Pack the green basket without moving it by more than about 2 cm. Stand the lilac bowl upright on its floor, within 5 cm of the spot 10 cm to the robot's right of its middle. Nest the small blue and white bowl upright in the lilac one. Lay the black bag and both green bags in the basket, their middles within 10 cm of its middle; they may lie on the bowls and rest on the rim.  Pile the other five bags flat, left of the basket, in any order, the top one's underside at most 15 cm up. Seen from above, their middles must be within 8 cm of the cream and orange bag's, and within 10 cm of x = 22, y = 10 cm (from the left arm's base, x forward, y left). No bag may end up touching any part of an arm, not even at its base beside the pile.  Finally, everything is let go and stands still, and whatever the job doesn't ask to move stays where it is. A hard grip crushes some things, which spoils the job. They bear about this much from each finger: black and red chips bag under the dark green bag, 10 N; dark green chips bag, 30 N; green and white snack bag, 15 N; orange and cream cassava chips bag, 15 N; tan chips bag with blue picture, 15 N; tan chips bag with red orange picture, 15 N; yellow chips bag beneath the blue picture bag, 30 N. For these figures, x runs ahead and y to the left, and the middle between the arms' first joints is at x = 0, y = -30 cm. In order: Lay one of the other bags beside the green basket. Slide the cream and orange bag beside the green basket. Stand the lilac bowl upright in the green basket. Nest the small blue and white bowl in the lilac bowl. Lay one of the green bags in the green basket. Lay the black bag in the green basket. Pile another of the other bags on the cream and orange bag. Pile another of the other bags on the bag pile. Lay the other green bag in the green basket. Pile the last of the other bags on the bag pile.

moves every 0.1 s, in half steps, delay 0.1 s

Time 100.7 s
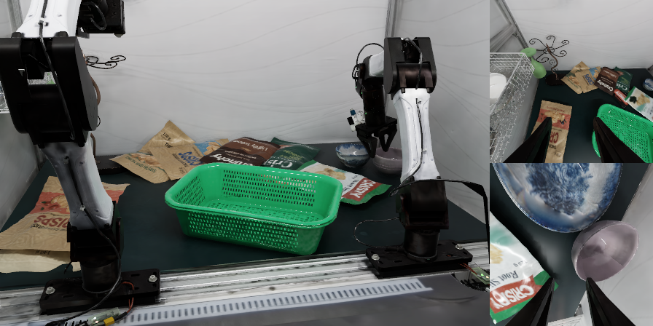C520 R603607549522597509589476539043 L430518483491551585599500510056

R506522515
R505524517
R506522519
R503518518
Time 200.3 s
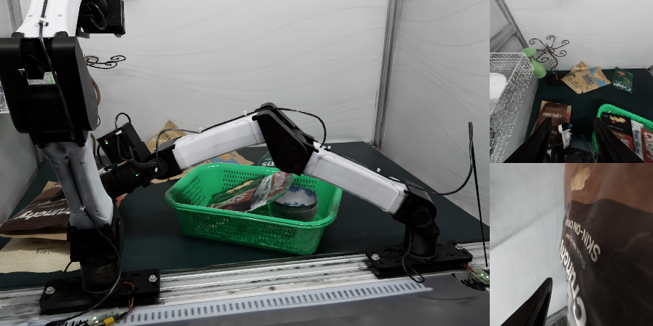C520 R405605457410544500544589509048 L430518483491551585599500510056

hold
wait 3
R522492502
R544484501
R566472503
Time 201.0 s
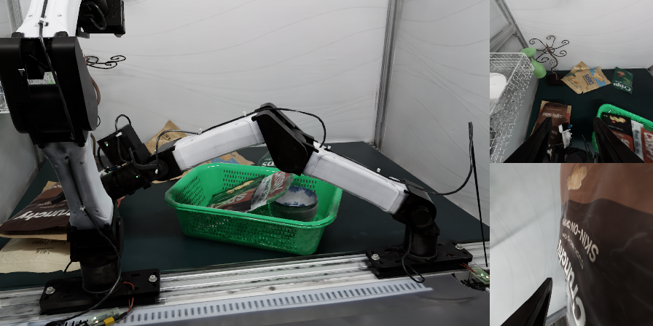C520 R407608457412547500547588508048 L430518483491551585599500510056

R566422503503500512500
R561388512503502518510
R556382525504506520510
R552374563502516521506
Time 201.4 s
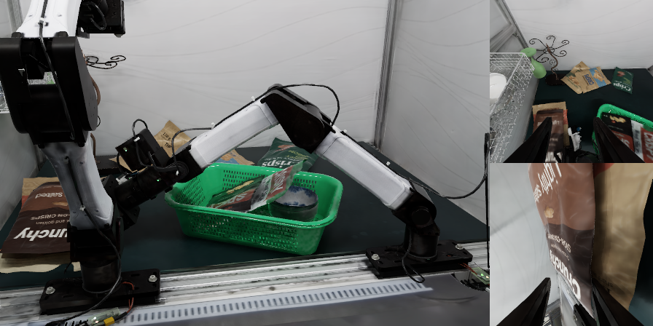C520 R419609455414551499551586507055 L430518483491551585599500510056

R552370595501526519500
R556366620501534517500
R540392592501528513500
R547400589499530509500
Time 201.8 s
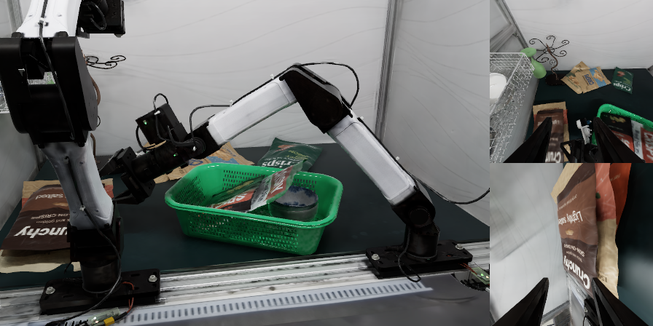C520 R426595467412546508546589502058 L430518483491551585599500510056

R551422576500526504500
R559430580499526503500
R563428584499528503500
R552438569499522503500
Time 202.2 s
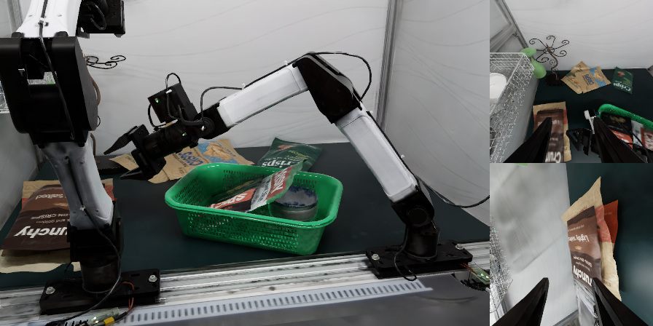C520 R431586478412544518544589496058 L430518483491551585599500510056

R555446566499522503500
R561454564499520503500
R568454571501520502500
R558454563502518504500
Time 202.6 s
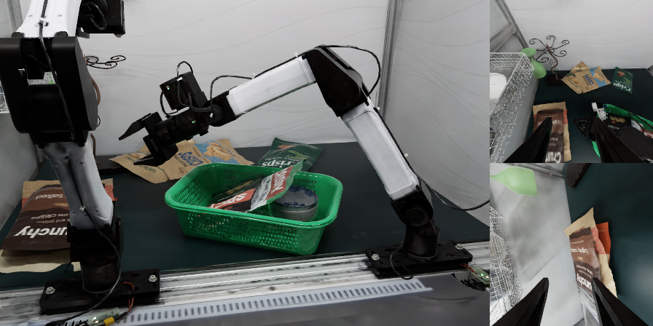C520 R437583488414545525544589490058 L430518483491551585599500510056

R561454564502518504500
R566462559502516504500
R577468566502516504500
R564466556502512504500
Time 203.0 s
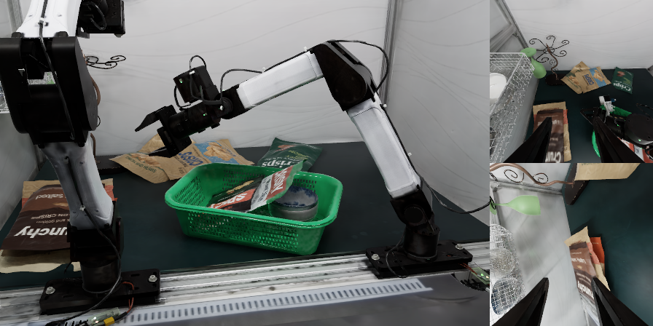C520 R444581498417546532544589486058 L430518483491551585599500510056

R561464555503512507500
R559464554504510509500
R567470557503510507500
R555464549504508509500
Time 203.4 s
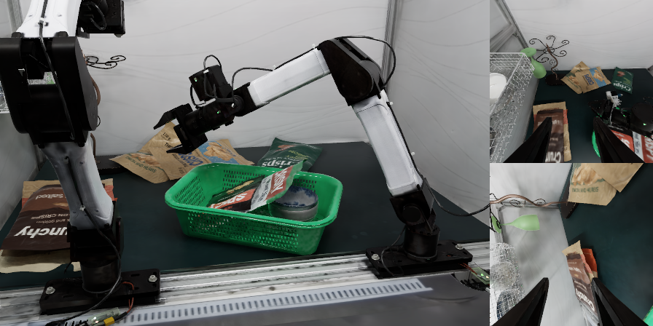C520 R453583508420548537544588482058 L430518483491551585599500510056

R554464551506508510500
R554468551506506510500
R560474557506506510500
R553472550508506508500
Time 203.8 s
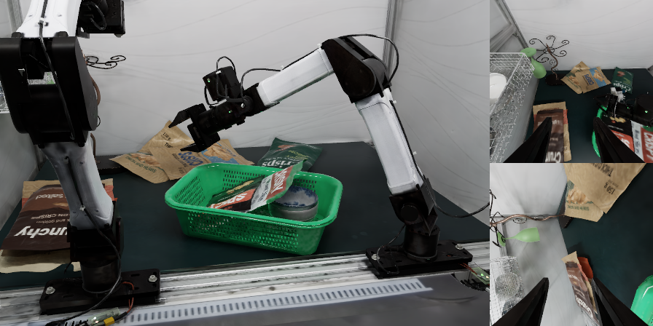C520 R461585517422548540542588478058 L430518483491551585599500510056

R551474550508504508500
R547476550510502509500
R551486555510502509500
R545488546509504507500
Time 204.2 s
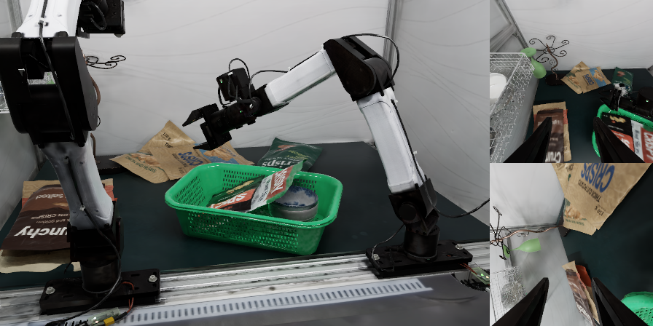C520 R468586527423547544540588475058 L430518483491551585599500510056

R546498548509504505500
R544506549508502503500
R550520557505502502500
R542524550
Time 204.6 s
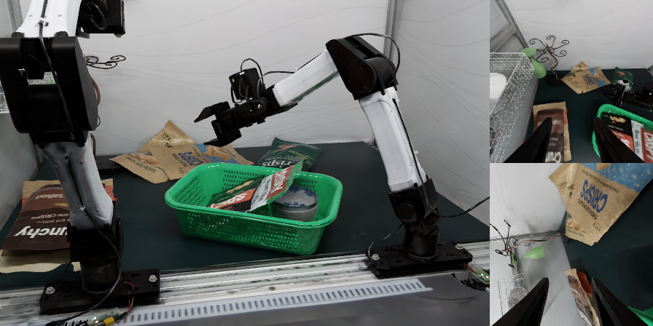C520 R474586535424544547536590475058 L430518483491551585599500510056

R542534550504504498500
R541534548504502500500
R546532559505504502500
R542524550504502500500
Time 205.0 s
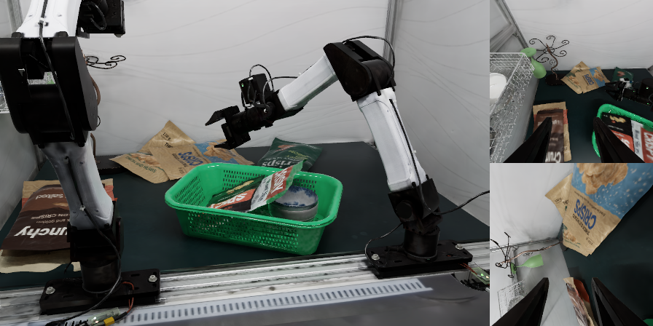C520 R481592544426545550536589473058 L430518483491551585599500510056

R544522553506504500500
R540516555507502501500
R541514563508502503500
R535506555508502503500
